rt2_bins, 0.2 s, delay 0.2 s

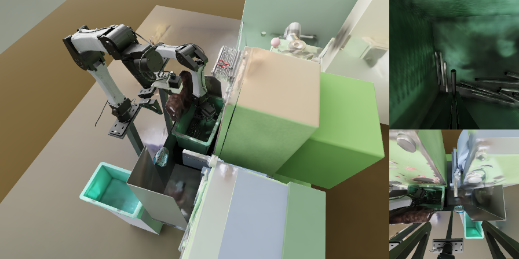R 276 -261 605, 47 -1 -88, -1 -100 1, 92. L 310 95 54, 0 22 -98, -4 -98 -22, 6. Camera 534 -695 1200, -17 50 -85, 95 31 -1

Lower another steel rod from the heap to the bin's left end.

0 128 128 128 128 128 128 0 127 128 123 128 128 128 255
